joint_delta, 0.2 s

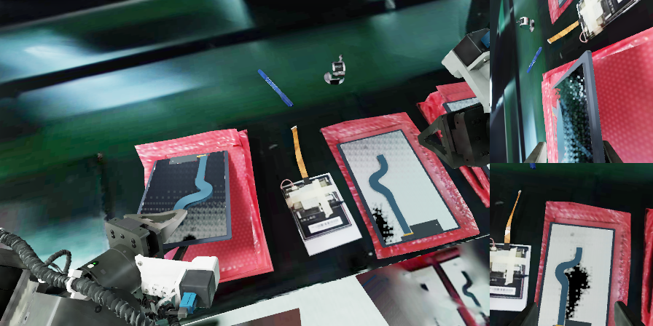R joints 12 75 68 -51 -10 -14, 315 -212 201, 47 29 -84, 49 -87 -2, 59. L joints -87 39 35 -52 -45 21, 127 144 167, 72 -36 -59, -66 -10 -74, 42. Camera 40 2 564, 45 15 -88, 17 -98 -8

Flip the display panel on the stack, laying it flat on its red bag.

R500500500500500500501 L447553440567383405501
